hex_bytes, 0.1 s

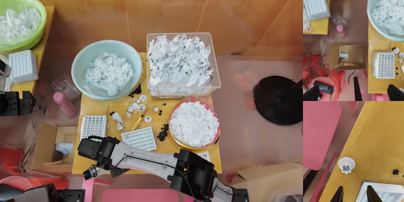R -111 871 125, 1 100 2, -45 -2 89, 34. L -393 619 265, 0 90 45, 100 -1 3, 95. Camera 927, 1 92 40, 100 -2 0

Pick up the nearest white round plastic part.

800800800800800800A73800800800800800800000
